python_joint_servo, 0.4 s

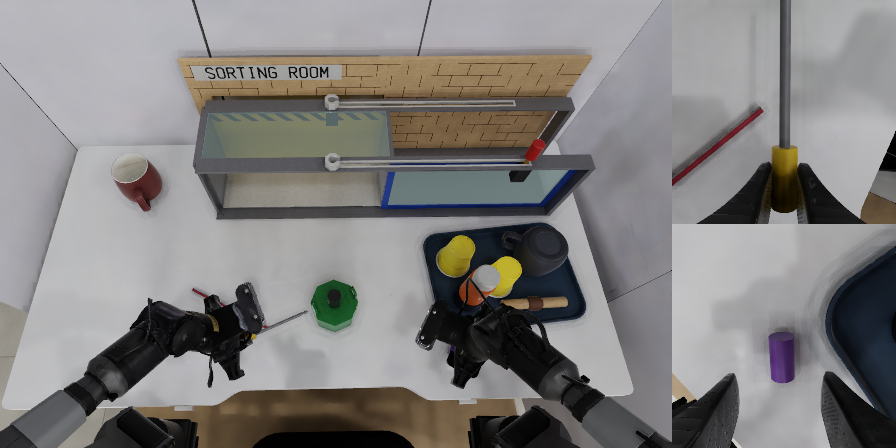R joints 33 66 -32 -6 58 -28, 148 -234 67, 8 -4 -100, 88 -46 9, 44. L joints -32 66 -33 -12 46 41, 165 163 79, 13 -28 -95, -91 -41 -1, 13. Camera 2 2 868, 45 -1 -89, 0 -100 1
right.servo_j([0.577, 1.148, -0.557, -0.098, 1.009, -0.485])
right.gripper.move(0.044)
left.servo_j([-0.560, 1.154, -0.579, -0.203, 0.796, 0.718])
left.gripper.move(0.013)

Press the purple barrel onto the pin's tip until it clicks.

right.servo_j([0.563, 1.172, -0.515, -0.104, 0.944, -0.489])
right.gripper.move(0.036)
left.gripper.move(0.000)
